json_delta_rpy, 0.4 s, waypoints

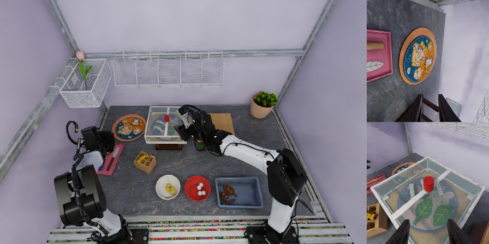R 424 69 226, 67 61 -42, 68 -74 1, 50. L 433 415 141, 84 0 -55, 55 1 84, 22. Camera -113 52 887, 64 0 -77, -2 -100 -1

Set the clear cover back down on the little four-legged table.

{"right": {"position": {"x": -39.7, "y": -37.3, "z": 23.8}, "rotation": {"roll": 1.5, "pitch": -1.5, "yaw": 0.3}}, "left": {"position": {"x": 0.0, "y": -0.2, "z": 0.2}, "rotation": {"roll": 0.0, "pitch": -0.1, "yaw": 0.0}}}
